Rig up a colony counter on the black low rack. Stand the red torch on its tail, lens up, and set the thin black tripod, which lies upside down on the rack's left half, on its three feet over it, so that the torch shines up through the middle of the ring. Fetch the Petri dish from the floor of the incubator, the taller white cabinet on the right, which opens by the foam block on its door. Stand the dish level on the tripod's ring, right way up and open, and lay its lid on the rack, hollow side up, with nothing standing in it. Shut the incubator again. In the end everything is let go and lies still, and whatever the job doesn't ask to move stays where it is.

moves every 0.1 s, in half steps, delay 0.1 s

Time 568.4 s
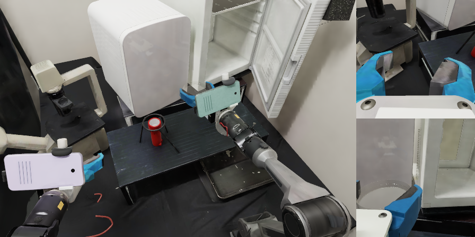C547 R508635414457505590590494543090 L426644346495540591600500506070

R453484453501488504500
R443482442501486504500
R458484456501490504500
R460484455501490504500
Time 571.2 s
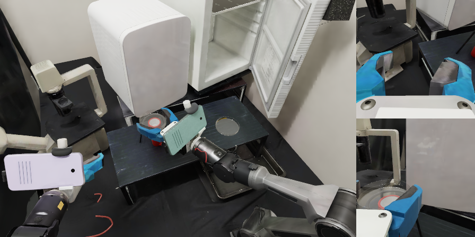C547 R472640381429505570570495572090 L426644346495540591600500506070

R498510501
R498512501
R498512501
R498510501
R497510500
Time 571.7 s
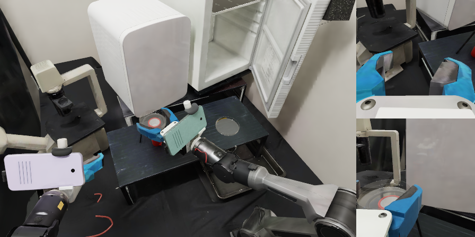C547 R472640381429505570570495572090 L426644346495540591600500506070

R497510500
R500510500
R500510500
R500510500
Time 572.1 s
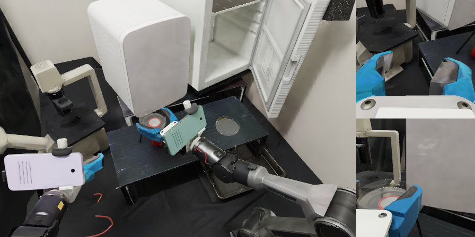C547 R471640381429504570570496572090 L426644346495540591600500506070

R500510500
R500508500
R500508500
R500508500
R500508500
R500508500
R500506500
R500506500
R500506500
R500504500
R502504499
R502504499
R500504500
R500506500
R500504500499500498524
R500504500499500498524
R500490500501500502512
R500456503509500509500
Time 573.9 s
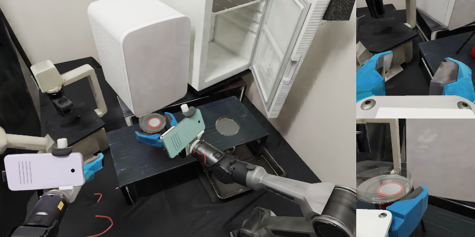C547 R472647380429512569569496572112 L426644346495540591600500506070

R500450503510500510500
R500452503510500510500
R500434497509500509500
R504422495508500507500
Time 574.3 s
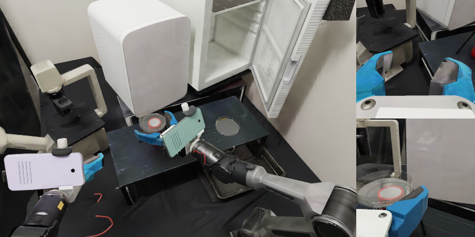C547 R471645381429510569569496572113 L426644346495540591600500506070

R538416497506506498495
R569426499503510488495
R589460507501514477492
R594490513500518473492
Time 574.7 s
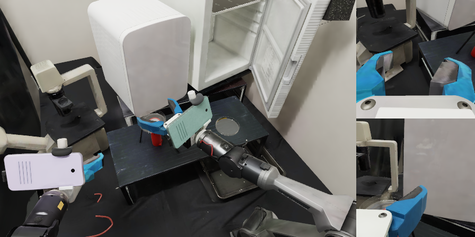C547 R477628381430505572571492570107 L426644346495540591600500506070

R593514516498518470492
R593520516500518466492
R595516515502518466492
R593510512504518468492
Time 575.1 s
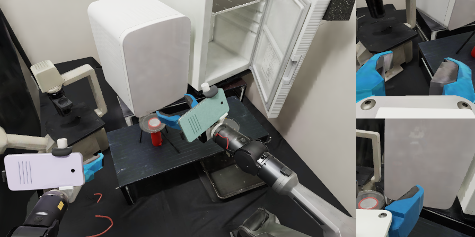C547 R492627383440514579576481562095 L426644346495540591600500506070

R593510512502518469492
R591508510500518470492
R589508509502518472492
R586508509500518470492
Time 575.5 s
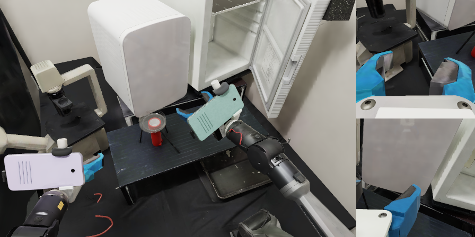C547 R508627386451521585578466553083 L426644346495540591600500506070

R588508508500518470492
R586508509500518470492
R590508508502518469492
R589506507500518470492
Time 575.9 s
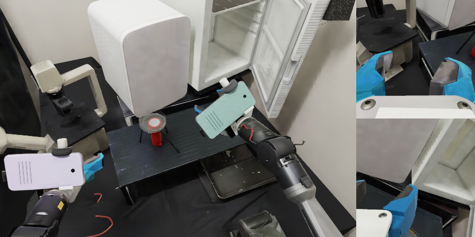C547 R522626388465526590577453544071 L426644346495540591600500506070

R584506506499518471492
R582506504499516471492
R588506505498518470492
R585508505496516468492
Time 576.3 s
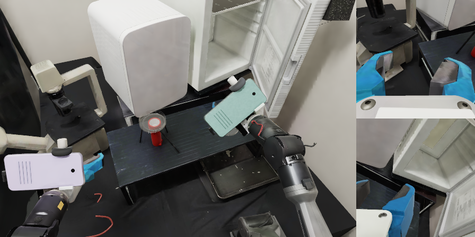C547 R537626390479529593573441535059 L426644346495540591600500506070

R583508501495514469492
R584508500495514469492
R578510498493512470492
R576512496490512470492
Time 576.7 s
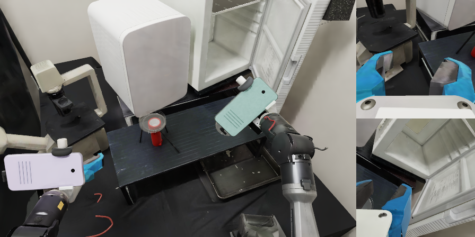C547 R552624390493530595565429527047 L426644346495540591600500506070

R579516497489512468492
R578518498489510471492
R579520497486510471492
R578518495485508469492
